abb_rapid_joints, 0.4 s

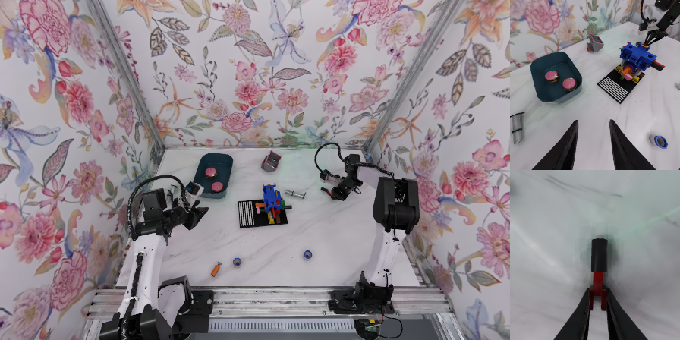R joints -5 123 86 -45 -9 -54, 430 -313 15, 15 15 -98, 76 -65 2, 21. L joints 14 55 40 -33 41 37, 271 257 188, 65 -51 -56, -62 -78 0, 44. Camera -124 71 882, 63 -1 -77, 0 -100 1
T_ROB_R: MoveAbsJ [-5.2,123.1,86.1,-44.9,-9.2,-54.3], vmax, fine, tool0;
T_ROB_R: g_MoveTo 20.5;
T_ROB_L: MoveAbsJ [13.7,54.8,40.1,-33.4,41.0,36.6], vmax, fine, tool0;
T_ROB_L: g_MoveTo 43.6;

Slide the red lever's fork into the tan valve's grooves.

T_ROB_R: MoveAbsJ [-5.6,120.4,89.6,-51.3,-9.3,-55.2], vmax, fine, tool0;
T_ROB_R: g_MoveTo 0.0;
T_ROB_L: g_MoveTo 43.7;
